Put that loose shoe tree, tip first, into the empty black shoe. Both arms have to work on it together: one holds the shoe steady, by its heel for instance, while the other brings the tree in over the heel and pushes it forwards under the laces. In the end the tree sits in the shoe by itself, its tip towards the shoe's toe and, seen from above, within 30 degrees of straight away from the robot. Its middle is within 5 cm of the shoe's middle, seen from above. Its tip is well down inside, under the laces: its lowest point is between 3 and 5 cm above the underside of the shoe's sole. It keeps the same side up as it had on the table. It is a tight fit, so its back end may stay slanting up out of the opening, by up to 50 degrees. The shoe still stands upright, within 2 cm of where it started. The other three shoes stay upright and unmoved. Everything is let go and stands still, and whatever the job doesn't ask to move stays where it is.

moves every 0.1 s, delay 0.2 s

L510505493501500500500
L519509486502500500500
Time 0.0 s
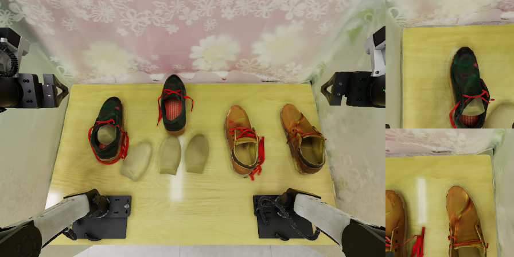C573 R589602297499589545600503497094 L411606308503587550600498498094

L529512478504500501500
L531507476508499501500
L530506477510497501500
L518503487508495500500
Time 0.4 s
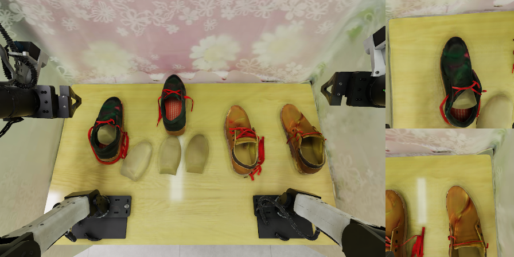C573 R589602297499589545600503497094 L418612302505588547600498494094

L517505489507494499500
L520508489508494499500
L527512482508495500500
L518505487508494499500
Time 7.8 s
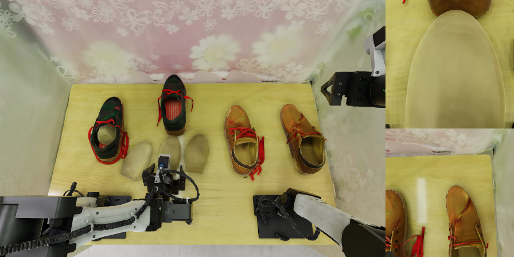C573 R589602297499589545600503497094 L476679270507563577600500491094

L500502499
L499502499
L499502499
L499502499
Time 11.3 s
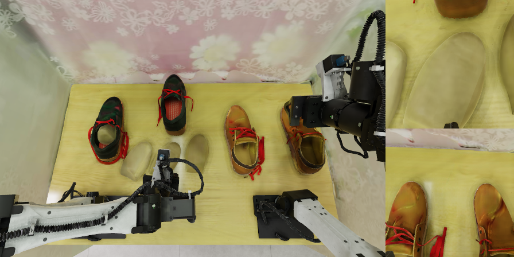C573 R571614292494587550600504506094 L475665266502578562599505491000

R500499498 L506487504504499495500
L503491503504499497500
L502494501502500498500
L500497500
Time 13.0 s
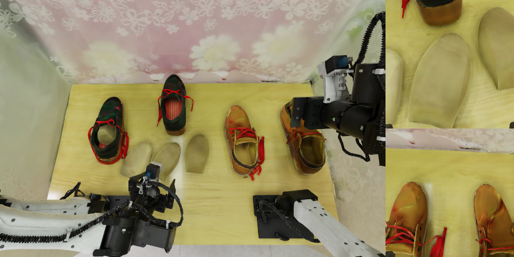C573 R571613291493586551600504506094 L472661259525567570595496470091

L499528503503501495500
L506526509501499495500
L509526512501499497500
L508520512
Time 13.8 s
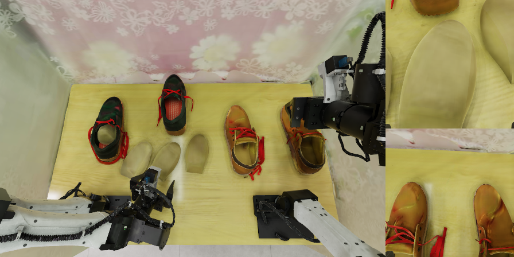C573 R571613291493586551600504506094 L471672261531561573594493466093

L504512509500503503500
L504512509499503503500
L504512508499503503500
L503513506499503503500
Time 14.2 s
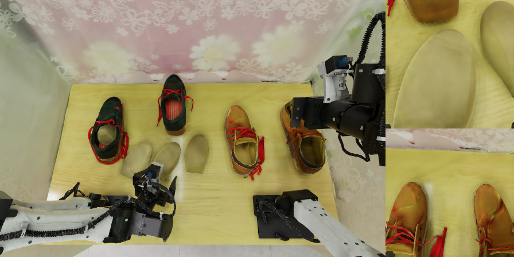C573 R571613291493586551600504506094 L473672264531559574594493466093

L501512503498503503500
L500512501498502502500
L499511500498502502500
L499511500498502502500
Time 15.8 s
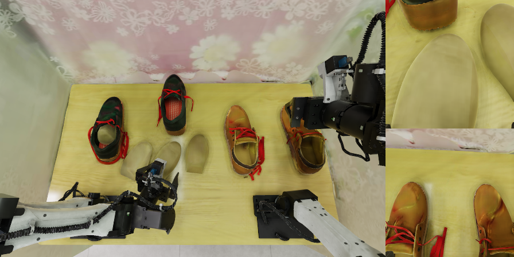C573 R571613291493586551600504506094 L474673267532558575593496464093

L484501486497498505500
L484506489500498503500
L486508492502498502500
L489510500502498502500
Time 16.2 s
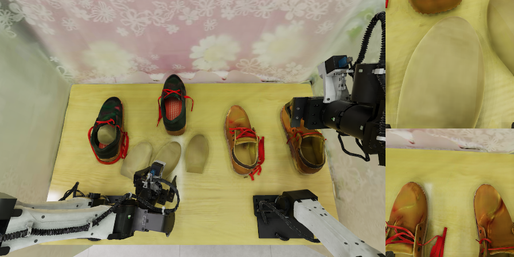C573 R571613291493586551600504506094 L472675264528565571594498465093

L493509504503498502500
L499503505503498500500
L504499506503499498500
L503499508
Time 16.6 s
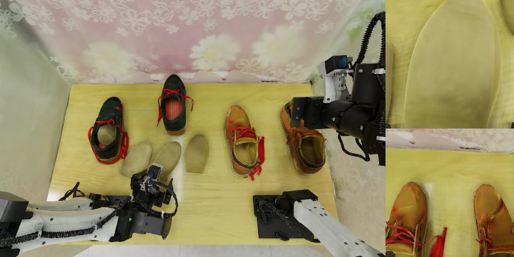C573 R571613291493586551600504506094 L469679263526566571594500466093

L502500510
L502500508503500502500
L502500507
L502501507
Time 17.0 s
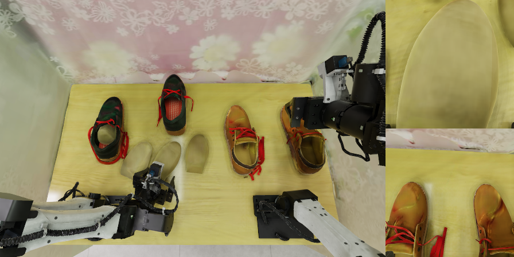C573 R571613291493586551600504506094 L470679265526564572594499467093

L501501506
L499501503
L498501501
L498501501
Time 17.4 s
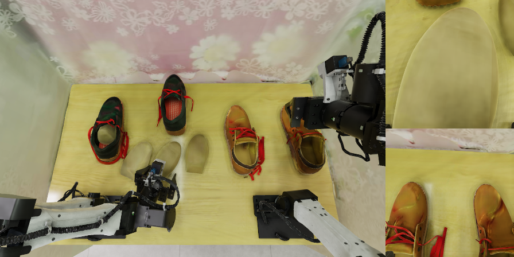C573 R571613291493586551600504506094 L471679267526564573595499468093

L497501501
L497501501
L497501500
L497501500
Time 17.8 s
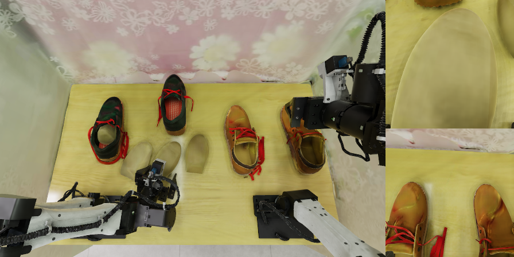C573 R571613291493586551600504506094 L472679267526564573594499467093

L497501500
L499500500500501502482
L501499499500501501482
L501499499500501501460
L500499500500500501460
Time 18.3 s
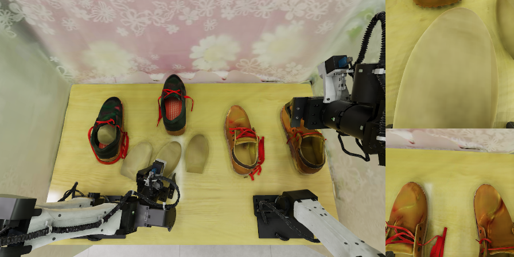C573 R571613291493586551600504506094 L472679267526564573594499467080

L500499500500500501460
L499499500500500501460
L499499500500500501460
L500499500500500501460
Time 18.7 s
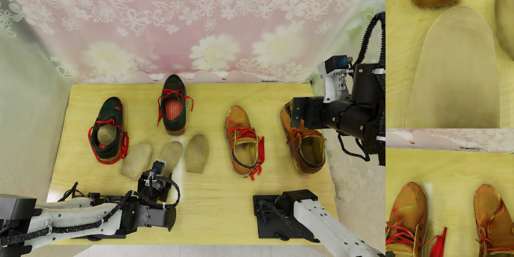C573 R571613291493586551600504506094 L472679267527564572594499466056

L499496500
L499494500
L500491500
L500488500
L501489500
L503489500
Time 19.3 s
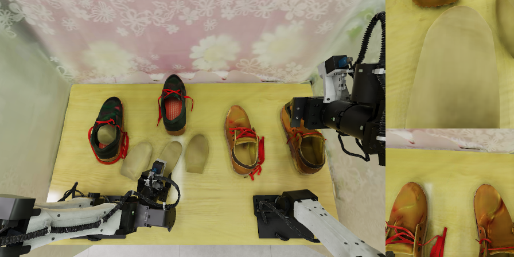C573 R571613291493586551600504506094 L472679266526564572594500466056

L505489500
L506490501501499497490
L506490501501499497490
L506490501501499496490
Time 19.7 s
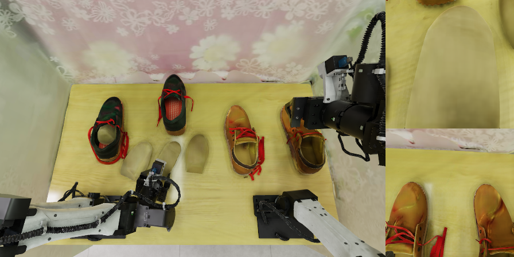C573 R571613291493586551600504506094 L471679266524565572594503466056

L506490501501499496490
L506492501501499496490
L505494501501499496490
L503496501501499497490
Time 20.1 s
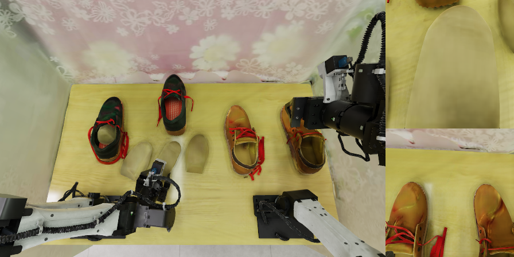C573 R571613291493586551600504506094 L471678266525565572594502466055

L502497501
L502498501
L501498501
L501498501
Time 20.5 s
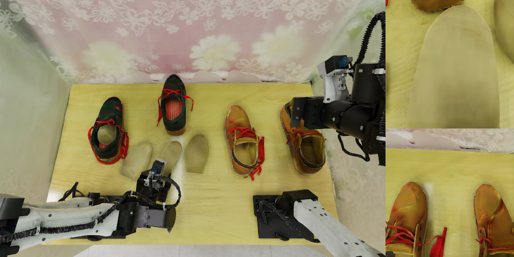C573 R571613291493586551600504506094 L472677266525565572594501466055

L501498501
L502499501
hold
hold
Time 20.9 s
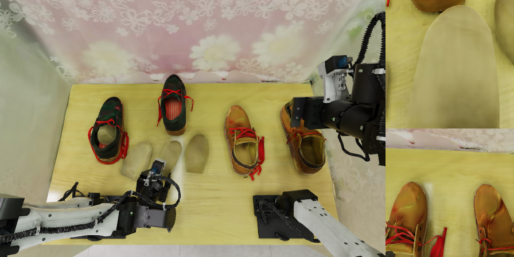C573 R571613291493586551600504506094 L472677266525565572594501466055

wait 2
L501493500
L501486500498500500490
L501472501496500501490
L498463502494499504490
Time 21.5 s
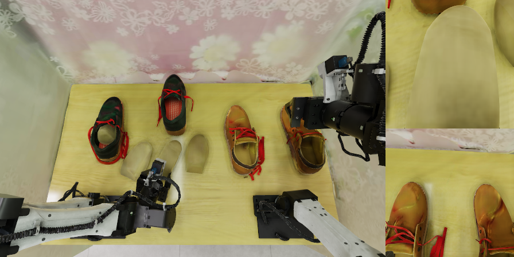C573 R571613291493586551600504506094 L472676267526564572594500466055

L493467502493500508490
R493504498502500500500 L489470502491501513490
R486508496504500500500 L486474503488501516490
R483510495506501500500 L487471503487501515490
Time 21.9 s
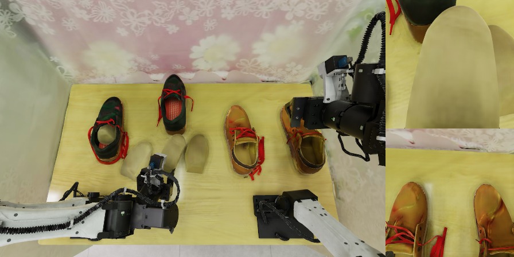C573 R571613291493586551600504506094 L476661268529564571595491470055

R480508495511504500500 L489472504485501514490
R476508496515506500500 L489475505483501515490
R473511496517507501500 L490477506481500515490
R474510499518510501500 L493485506480500515490
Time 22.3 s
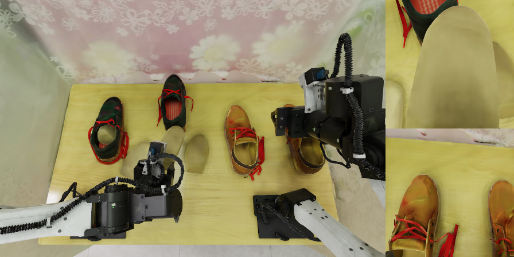C573 R563620287490585551599504512094 L477648272522571567597493475055

R475508502519512502500 L494492504479501515490
R475506503519513503500 L495495504479500514490
R476506503520513504500 L496497505479500512490
R476505504520514504500 L499498506479499511490
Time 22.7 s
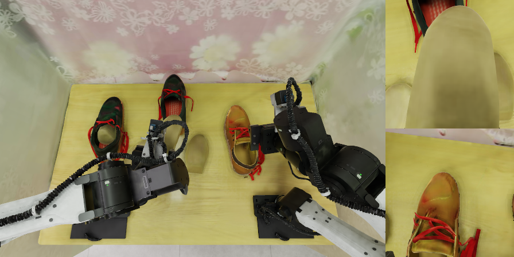C573 R550629282490580559599501515094 L477638278513581558598496482055

R474506504519513504500 L499500507479499510490
R472506504519513504500 L500503508478498509490
R472507503519512504500 L500505509478497507490
R472506502519511504500 L501507509478497507490
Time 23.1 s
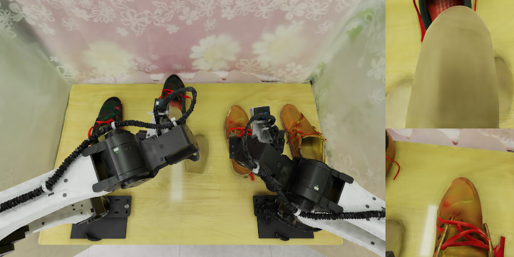C573 R538636280491572569599500513094 L479633285505588547599500489055

R471506503519511505500 L503509509479496506490
R470506502519510504500 L504510510479496505490
R470506502519509504500 L503512511479495504490
R468505502519508504500 L502512508480495504490
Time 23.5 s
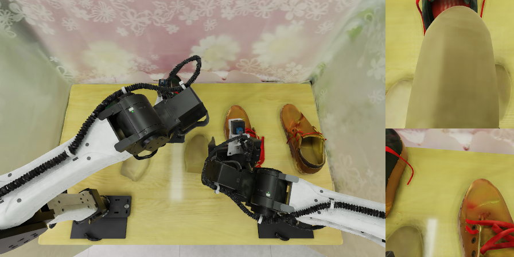C573 R525644278494563577600499509094 L481631293499594535600502498055

R466502502519507505500 L501513504482496503490
R462499503518506506500 L501513500483497503490
R459496503518505507500 L499512495485499503490
R459496504518505506500 L498511492487500502490
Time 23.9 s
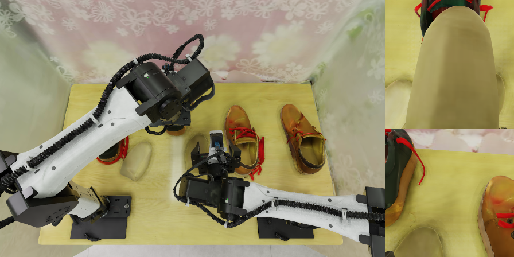C573 R514654276498554584600496505094 L483632300496597525600503506055

R460498503518504505500 L497511488489501502490
R461499505517504503500 L497510488490502502490
R465498506516503502500 L498510490491502502490
R470496506514503502500 L498510490491501502490
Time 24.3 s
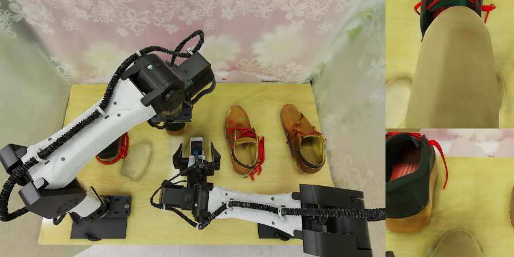C573 R501659276498545589600499503094 L483633301495598521600503508055

R476495505513502501500 L498509492492501502490
R482493504511502500500 L499507494494501502490
R485494504510502500500 L499504497497501501490
R487493505509502499500
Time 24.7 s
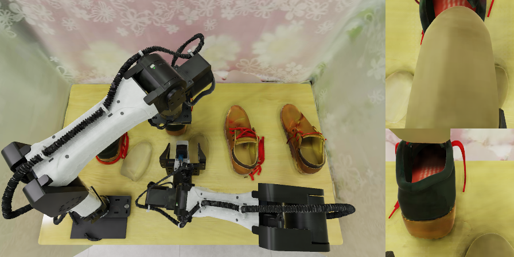C573 R491663277498538593600501501094 L483635299494599515600505507055

R489494505509501499500
R490494505509501498500
R491494505508501497500
R492495505508501496500
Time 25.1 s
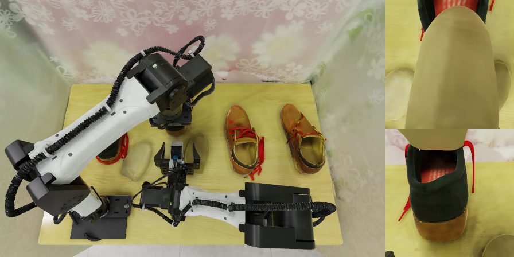C573 R487665278498535594600504501094 L483635298493599513600506506055

R492494505508501495500
R494493504507502495500
R496492504507502495500
R499492503506502495500
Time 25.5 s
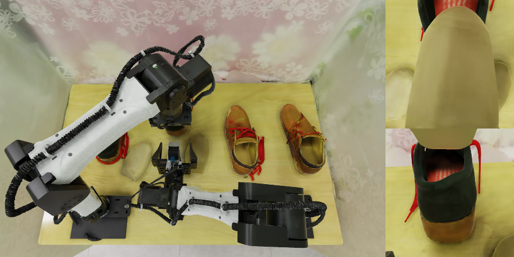C573 R484666279497533594600505501094 L483635298493599513600506506055

R503493503506502494500
R503493503506501494500
R503493503506502494500
R502494502505501495500
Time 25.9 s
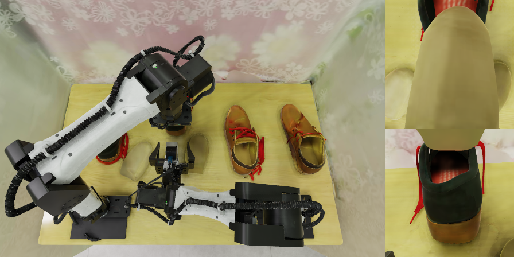C573 R483666279497533594600506501094 L483635298493599513600506506055

R502496501504501495500
R503497500502500496500
R502499500501500497500
hold
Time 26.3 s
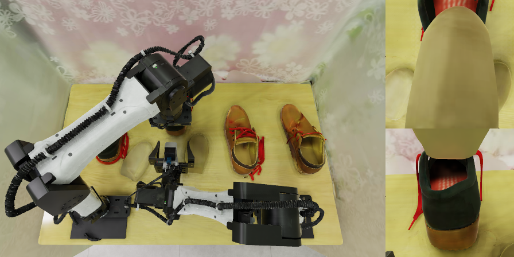C573 R483664280499528596600503500094 L483635298493599513600506506055

hold
hold
hold
R500500509502500500500 L499499501
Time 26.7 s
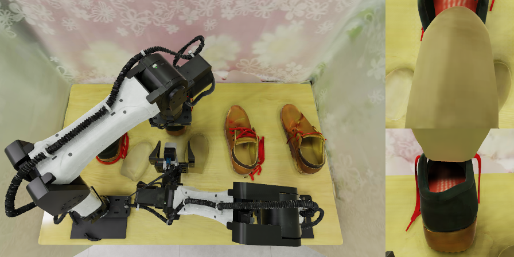C573 R483664280500527596600501500094 L483635298493599513600506506055

R499499518505500500500 L498499502499501500490
R499499529508501501500 L497499503
R499497539510501503500 L496499504
R495495539510501505500 L498499502
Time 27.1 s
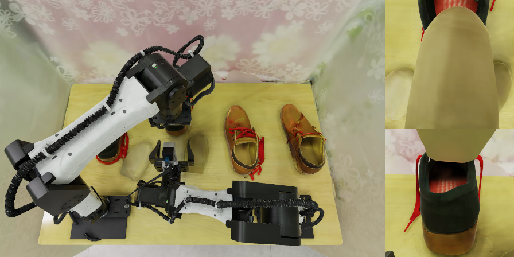C573 R484665282500525597600496501094 L482635299493599513600506506055

R493496536509500506500
R493496530507499507500
R495496525506498508500 L501499499
R495496516504496508500 L501499499
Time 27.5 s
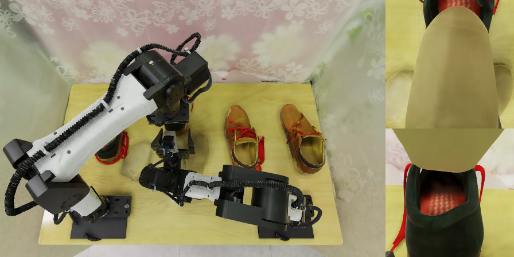C573 R484668294504518598600492498094 L481635300493599513600506506054

R494499511502495508500 L501499499
R495501508501495507500 L501499499
R495503507500495507500
R495503506500495506500
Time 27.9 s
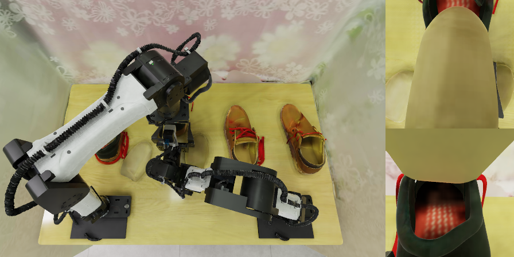C573 R484669299505514599600494495094 L481635300493599513600506505054

R495502505500495506500 L501501498
R495501505500495505500 L501501498
R496501504500495505500
R496501504500495505500
